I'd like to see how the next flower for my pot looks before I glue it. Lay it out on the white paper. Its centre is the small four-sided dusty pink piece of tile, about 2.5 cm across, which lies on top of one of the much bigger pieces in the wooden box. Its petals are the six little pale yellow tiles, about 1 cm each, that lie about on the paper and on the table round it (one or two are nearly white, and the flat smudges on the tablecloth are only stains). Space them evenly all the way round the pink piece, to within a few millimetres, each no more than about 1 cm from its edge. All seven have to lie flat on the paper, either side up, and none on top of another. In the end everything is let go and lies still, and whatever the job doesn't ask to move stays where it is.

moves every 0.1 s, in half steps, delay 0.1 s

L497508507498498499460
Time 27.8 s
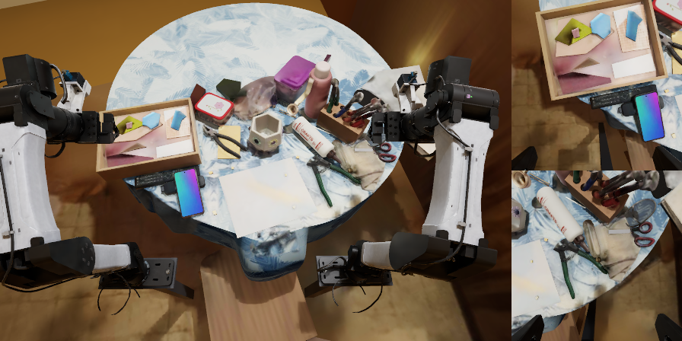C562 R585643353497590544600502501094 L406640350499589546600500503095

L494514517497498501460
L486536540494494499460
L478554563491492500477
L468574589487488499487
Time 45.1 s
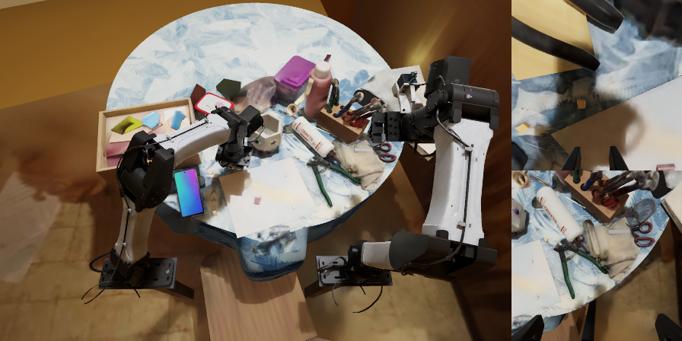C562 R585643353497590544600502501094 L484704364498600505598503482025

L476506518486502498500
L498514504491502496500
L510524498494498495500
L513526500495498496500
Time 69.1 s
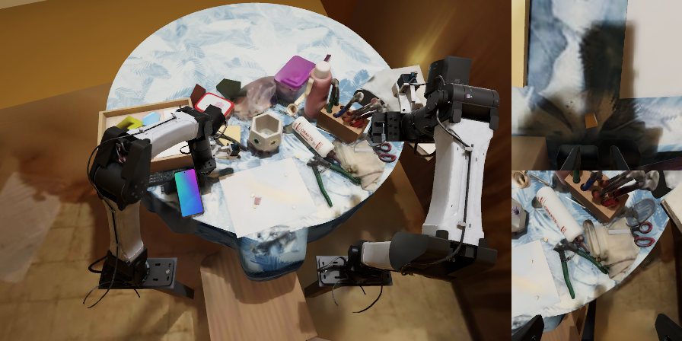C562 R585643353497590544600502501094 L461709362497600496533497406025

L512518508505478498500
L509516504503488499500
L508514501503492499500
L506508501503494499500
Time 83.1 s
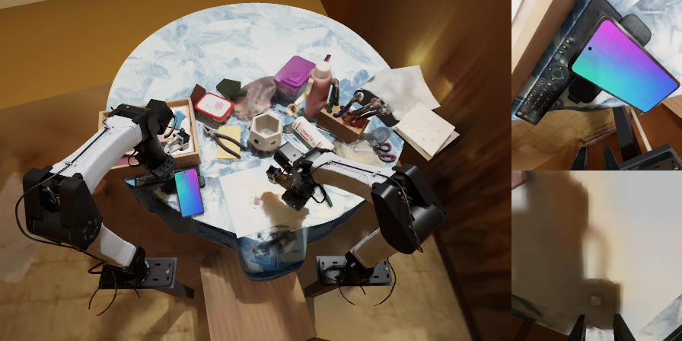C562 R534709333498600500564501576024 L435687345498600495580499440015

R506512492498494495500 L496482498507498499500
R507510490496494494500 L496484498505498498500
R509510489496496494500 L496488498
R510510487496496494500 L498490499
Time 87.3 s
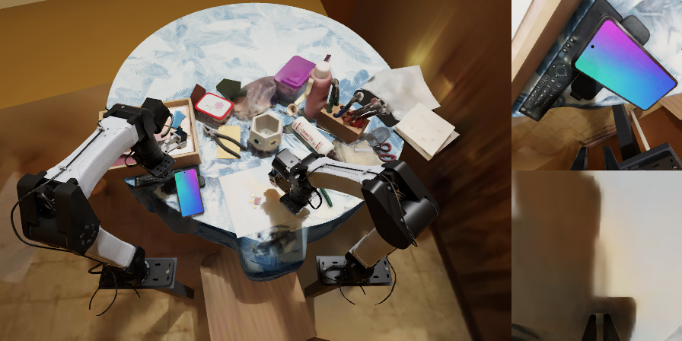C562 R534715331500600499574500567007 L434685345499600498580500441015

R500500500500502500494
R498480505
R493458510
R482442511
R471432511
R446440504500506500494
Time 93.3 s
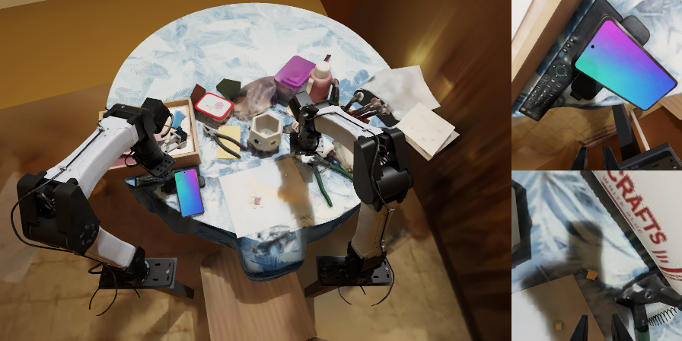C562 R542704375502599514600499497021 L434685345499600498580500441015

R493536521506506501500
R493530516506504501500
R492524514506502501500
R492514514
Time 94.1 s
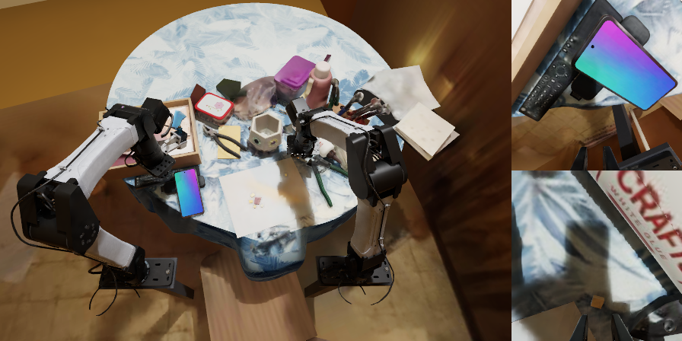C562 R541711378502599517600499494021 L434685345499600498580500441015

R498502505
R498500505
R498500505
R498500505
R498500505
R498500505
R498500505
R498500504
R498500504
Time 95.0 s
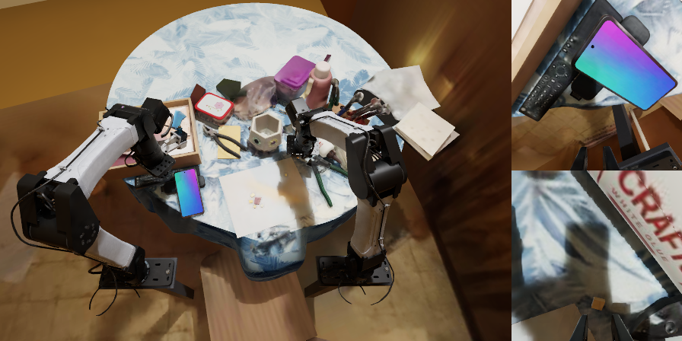C562 R541711378502598517600499494021 L435685345499600498580500441015

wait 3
R499506502
R500512504
R500516504
R501518503
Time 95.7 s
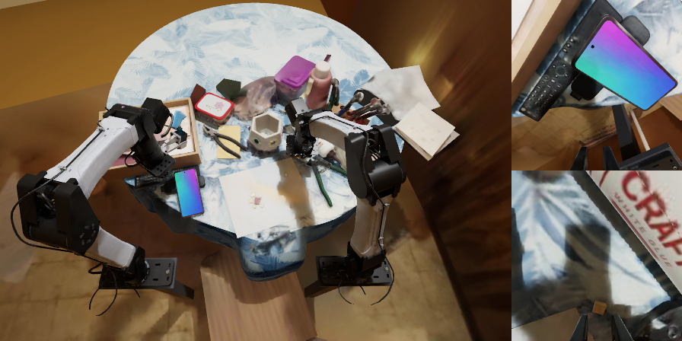C562 R540712379502598518600499494021 L435685345499600498580500441015

R501516503
R502514501
R502510501
R503508499
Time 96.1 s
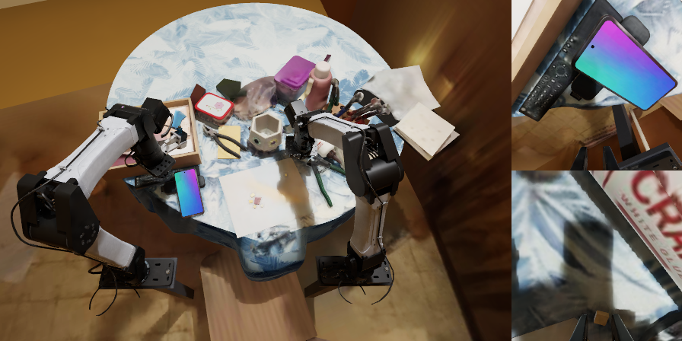C562 R540714380502598518600499494021 L435685345499600498580500441015

R503506497
R503504497
R503504497
R503502497
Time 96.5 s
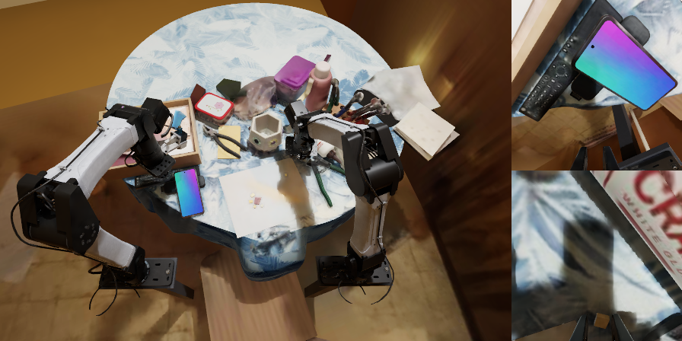C562 R540715380502598518600499494021 L435685345499600498580500441015

R503502497
R503502497
R503502497
R503502497
R503502497
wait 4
R502500501499500502479
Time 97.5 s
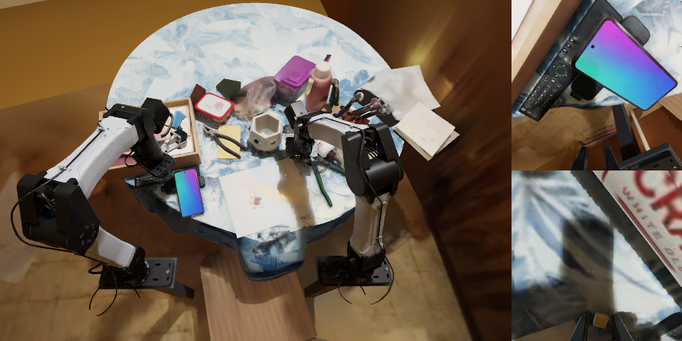C562 R540715379502598518600499494021 L435685345499600498580500441015

R502500501499500502479
R500500500500500500490
R498500499500500500490
R500500500500500500490
R499480506
R497460512
R490444502499504502490
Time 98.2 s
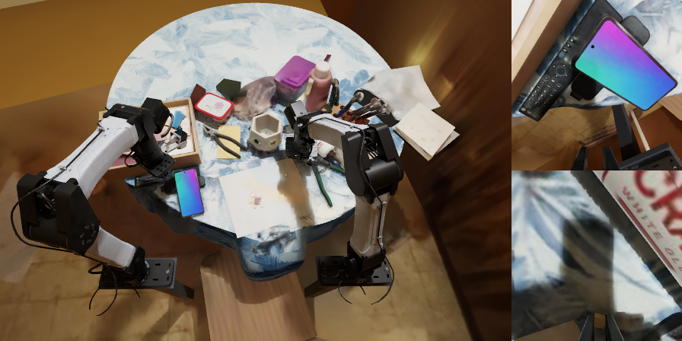C562 R540715379502598518600499494011 L435685345499600498580500441015

R483434494502506501490
R465438460500514500490
R445436433502520501490
R421436409504526502490
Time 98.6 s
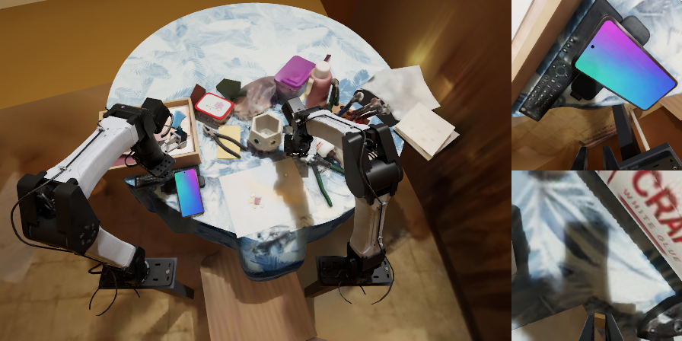C562 R537710377503599516600498491011 L435685345499600498580500441015

R414448390504532502490
R417464379502538501490
R420472376500540500490
R432474390502544501490
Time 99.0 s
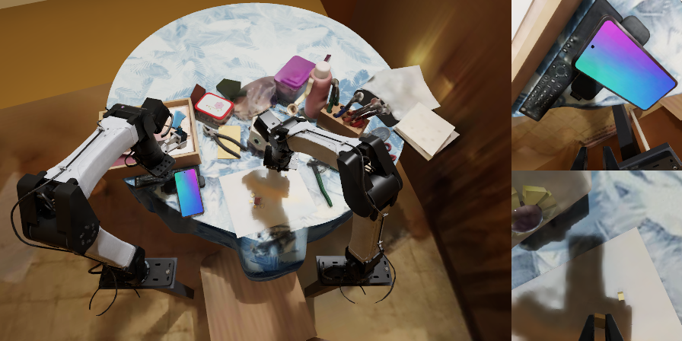C562 R521705360504598517598499482011 L435685345499600498580500441015

R442476405504546502490
R463484432504544500490
R477490454504540500490
R490504478503530499490
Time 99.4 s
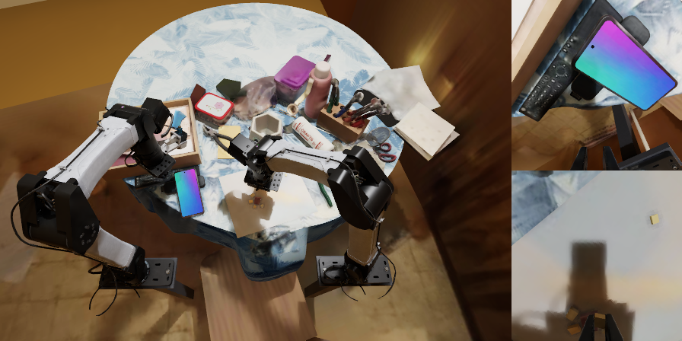C562 R510705345507598516594499467011 L435685345499600498580500441015

R495516491503520499490
R497528497502512496490
R495536496502506496490
R493532497
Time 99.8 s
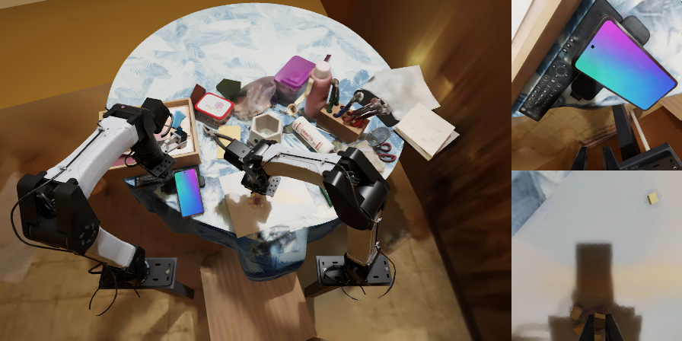C562 R508707344508598516591499458011 L435685345499600498580500441015

R493524497
R494514499
R496510500
R498506499
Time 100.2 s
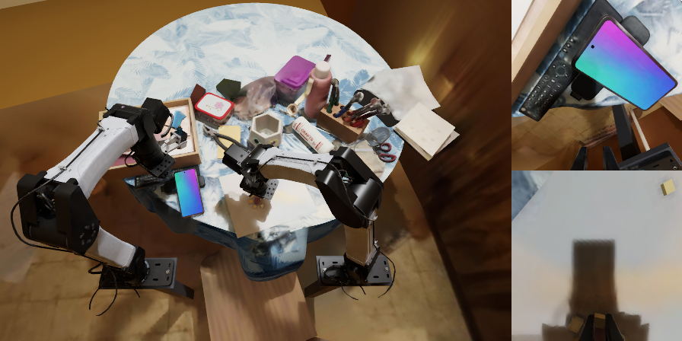C562 R507711344508598516590499457011 L435685345499600498580500441015

R501504498
R502502496
R503502497
R504502495
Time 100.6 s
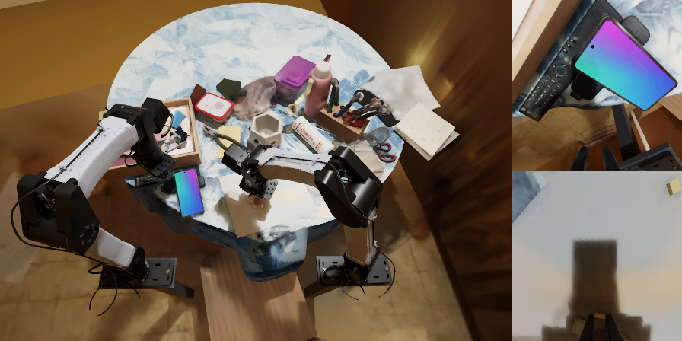C562 R507712344508598516590500457011 L435685345499600498580500441015

R504502495
R504500495
R502500496
R502500496
R503500497
R503500497
R502500495
R502500496
R502500495
R503500497
R503500497
R503500497
R503500497
R503500497
R502500496
R502500496
R503498497
R503498497
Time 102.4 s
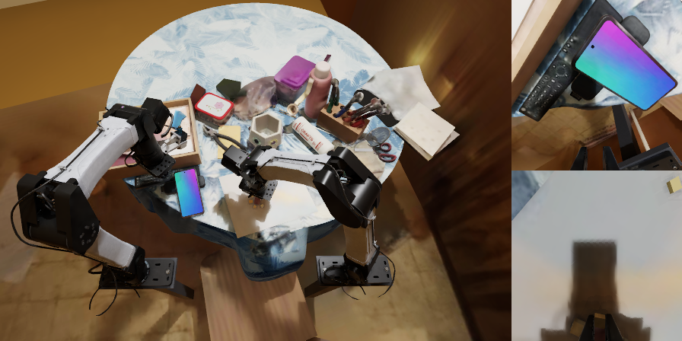C562 R507712344509598517590499457011 L435685345499600498580500441015

R503498497
R503498497
R502502496
R502508496
R502512496
R502514496
R501512498
R498508499
R497504501
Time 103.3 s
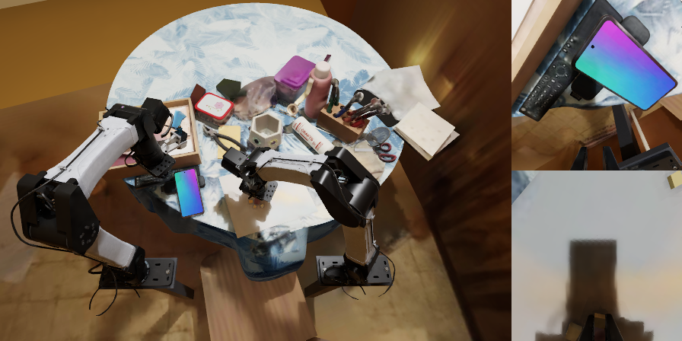C562 R507714343510598516590498457010 L435685345499600498580500441015

hold
hold
hold
hold
hold
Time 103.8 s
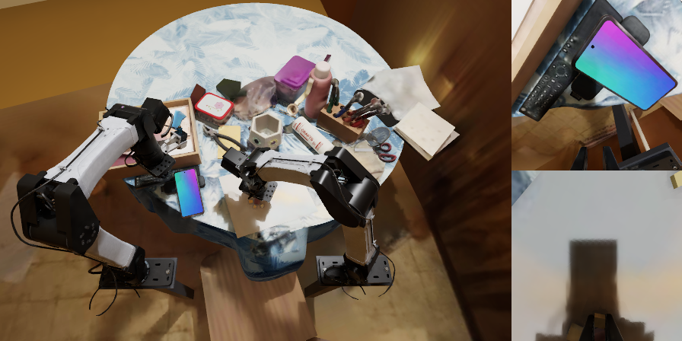C562 R507714343509598517590499457010 L435685345499600498580500441014

hold
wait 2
R500500500500502500514
R500500500500500500508
R500500500500500500506
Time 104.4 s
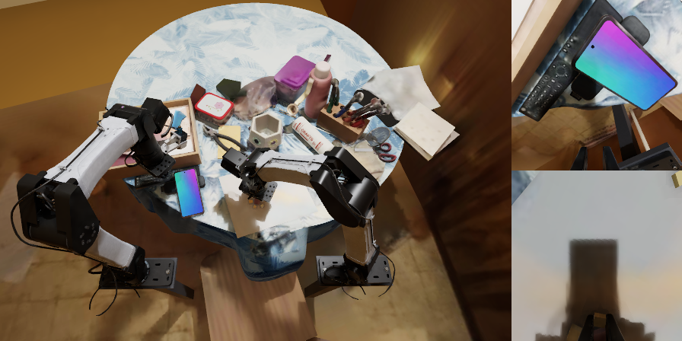C562 R507714343509598517590499457016 L435685345499600498580500441014

hold
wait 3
R496480505
R492460507
R495442511500490500500
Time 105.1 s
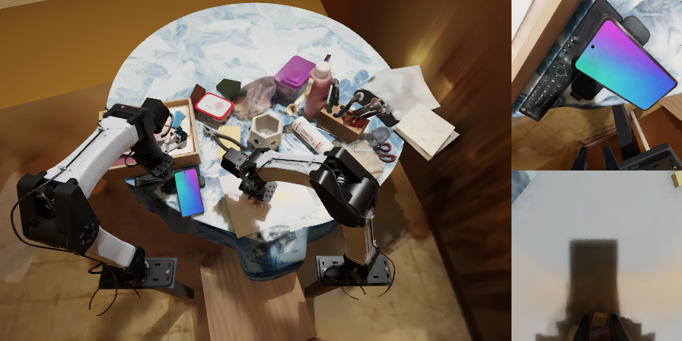C562 R507714343510598516590498457018 L435685345499600498580500441014

R500430513499482502500
R519430515495456502506
R532424521494436504506
R541424532490418507500
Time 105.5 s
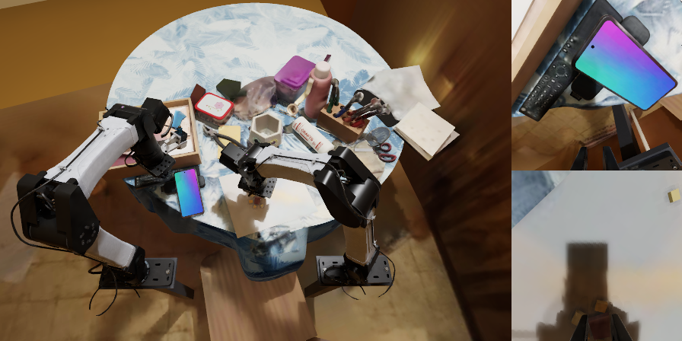C562 R507709344509598516594496467022 L435685345499600498580500441014

R549436533489406506500
R551456528483398503500
R554468522482394501500
R550474521482390501500
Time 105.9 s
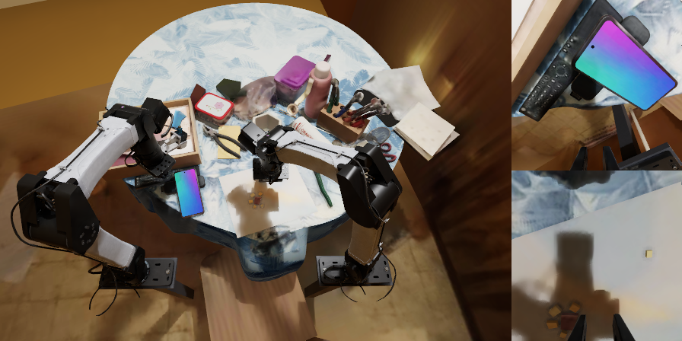C562 R516702352503599513600496506024 L435685345499600498580500441014

R547474522483388503500
R545478527485388504500
R541480530486390502500
R535492529488390503500
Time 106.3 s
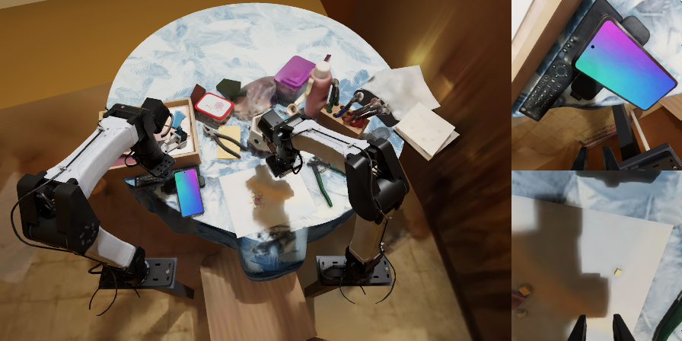C562 R526701356502600505585495552024 L435685345499600498580500441014

R529504524487388500500
R518516513488390501500
R508520512492390503500
R494524508495394506500
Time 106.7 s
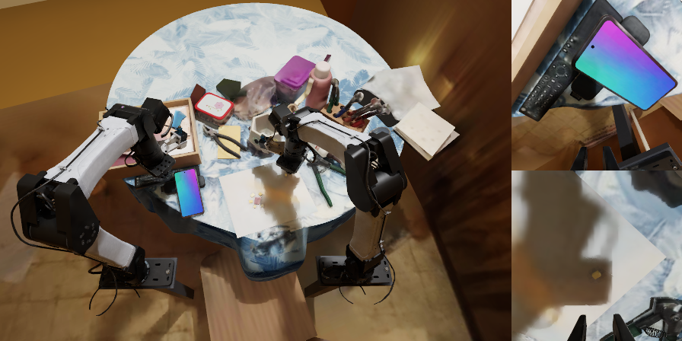C562 R532704360505600500549497587024 L435685345499600498580500441014

R488530508497398507500
R487536505497418507500
R485536504497436507500
R486528507499460508500
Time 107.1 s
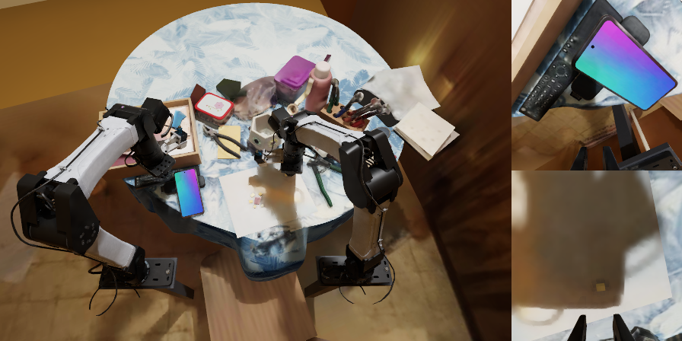C562 R531709361505600500507500600024 L435685345499600498580500441014

R489520506499476508500
R488512503499486508500
R488508501497492507500
R491504500497496507500
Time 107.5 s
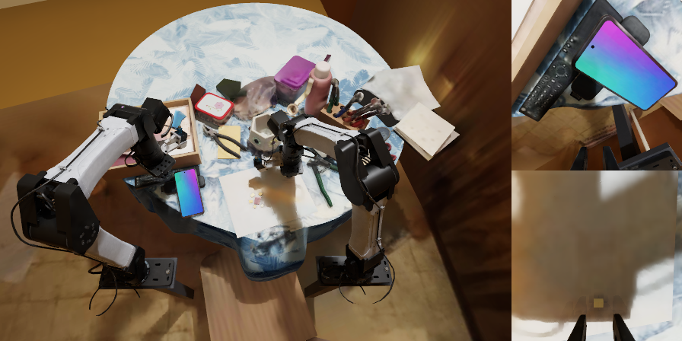C562 R531712362504600501495499600024 L435685345499600498580500441014

R492502499497496507500
R492500499497496507500
R493498497497496507500
R494498495497496507500
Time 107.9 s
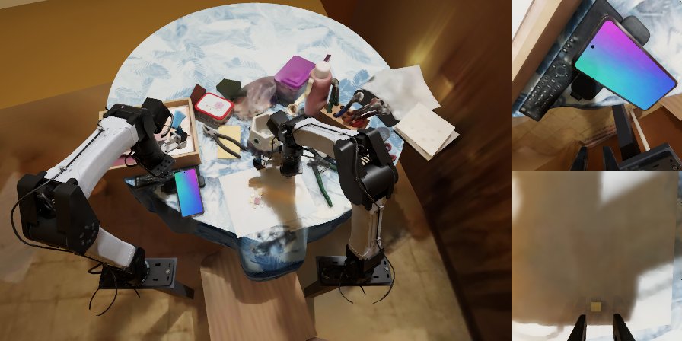C562 R531713362504600501494499600024 L435685345499600498580500441014

R494498495495498506500
R494498495495498506500
R493498497495498506500
R493498497495498506500
R493498497497498507500
R493496497497498507500
R493496497497498507500
R493496497497498507500
R493496497497498507500
R494496495497498507500
R493496497497498507500
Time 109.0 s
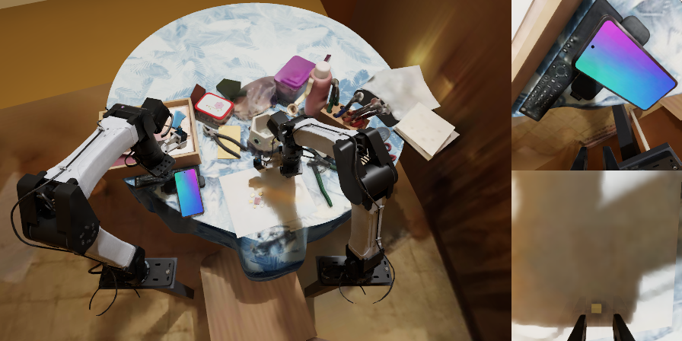C562 R530713362504600501494499600024 L435685345499600498580500441014

R495496498497498507500
R495496498498500505500
R496496498498500505500
R496496498
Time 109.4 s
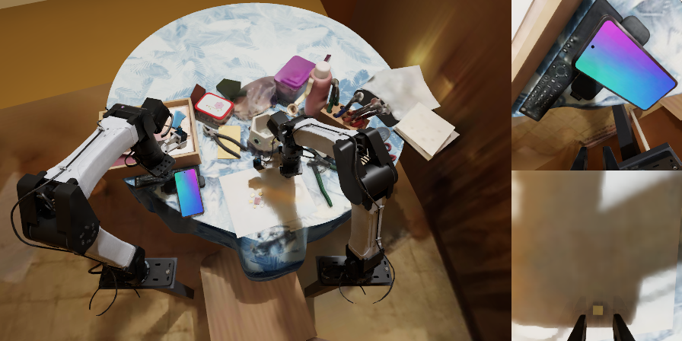C562 R530713362503600500493500600024 L435685345499600498580500441014

R496496498
R496496498
R496496498
R496496498
R496496498
R498496499
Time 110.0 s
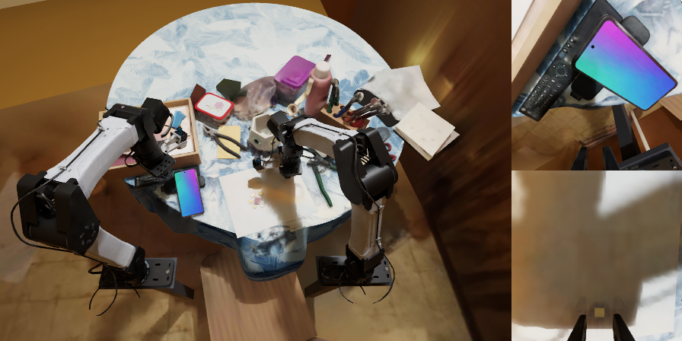C562 R529713361502600499493501600024 L435685345499600498580500441014

R500496500
R500496500
R500496500
R502496501
R500500500
R500506500
R500508500
R500510500
R500510500
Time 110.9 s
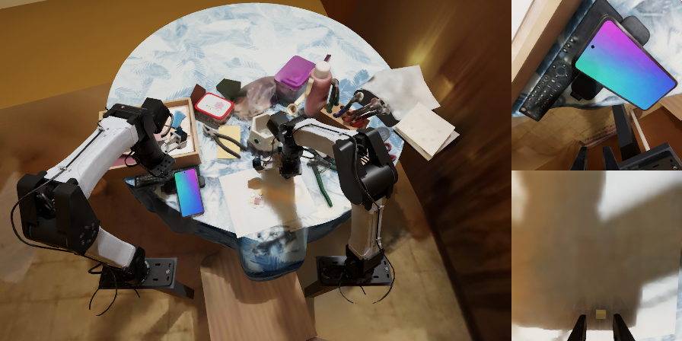C562 R529714361501600499492501600024 L435685345499600498580500441014

R499510502
R499508502
R499508502
R500508500
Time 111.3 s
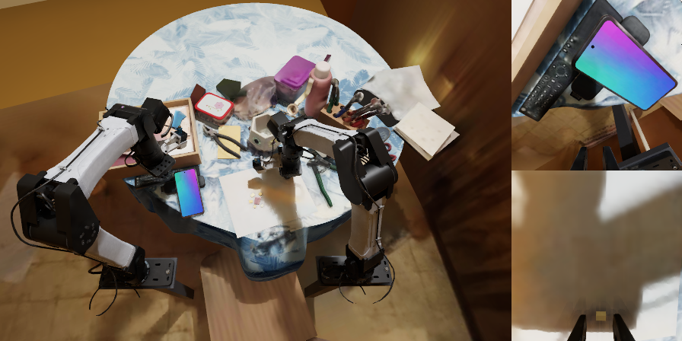C562 R529714361501600499492501600024 L435685345499600498580500441014

R502508501
R502508501
R501506503
R500506500
R500506500
R500506500
R501506503
R501506503
R500506500
R500506500
R500506500
R502506501
R502506501
R500506500
R500506500
R500506500
R502506501
R502506501
R503506499
R501506498
R501506498
R501504498
R502504501
R502504501
R504504502
R502504501
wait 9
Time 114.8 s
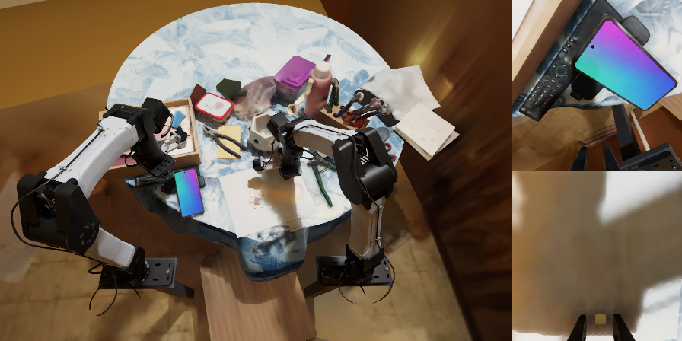C562 R529715361501600499492501600024 L435685345499600498580500441014

hold
hold
R502500501
R504502502
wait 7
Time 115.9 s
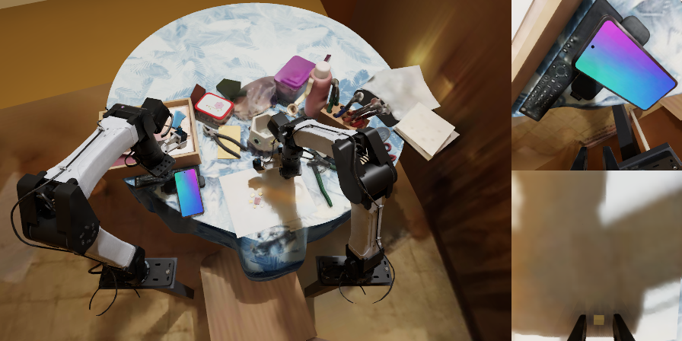C562 R529715362501600500492500600024 L435685345499600498580500441014

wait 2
R501500498498500499476
R501500498498500499476
R499500502500500500492
R499500502500500500494
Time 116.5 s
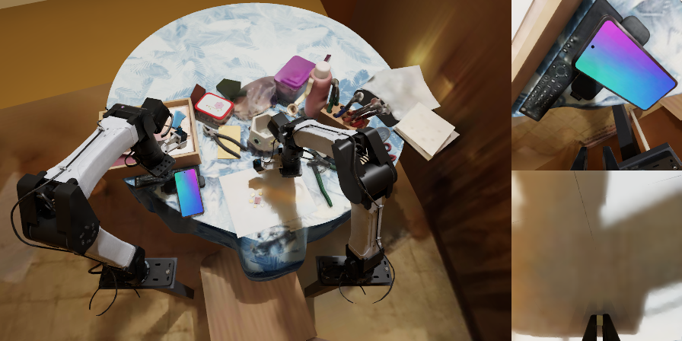C562 R529715361501600499492501600007 L435685345499600498580500441014

R499500502500500500494
R499500502500500500494
R497478507
R494458513
R489442506
R485436493
R476444461
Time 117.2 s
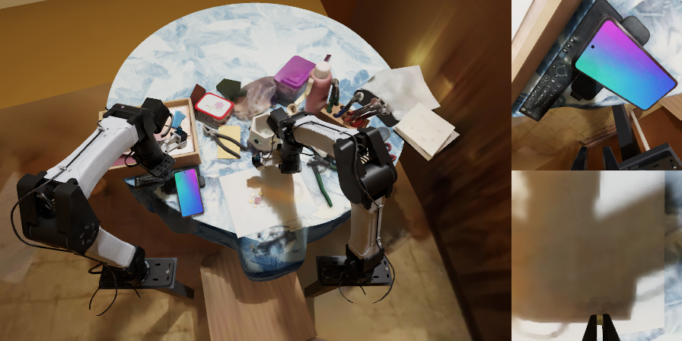C562 R529711363501600499492501600007 L435685345499600498580500441014

R466444439
R441444416
R435452398
R440468400504506502494
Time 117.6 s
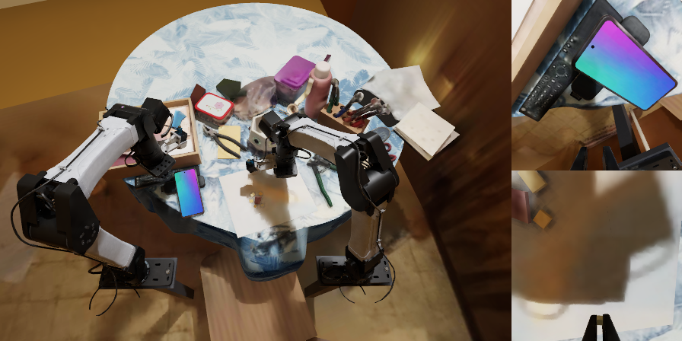C562 R523707354502600498490502599007 L435685345499600498580500441014

R448478412502508501495
R461486441504510502495
R470492460505510502494
R479502479505510504495
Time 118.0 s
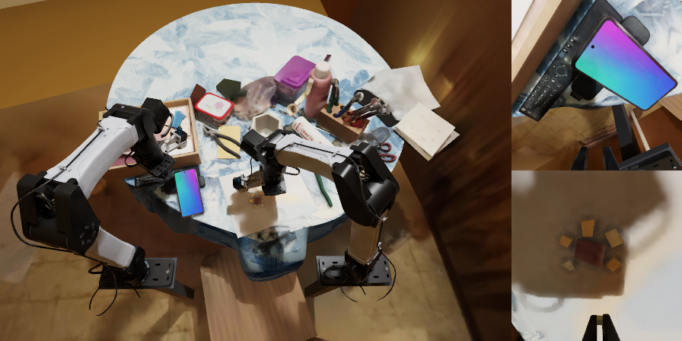C562 R515707341504600497489504599006 L435685345499600498580500441014

R479508493506508505495
R478512501507506508495
R478518501506504505495
R479520497505502504495
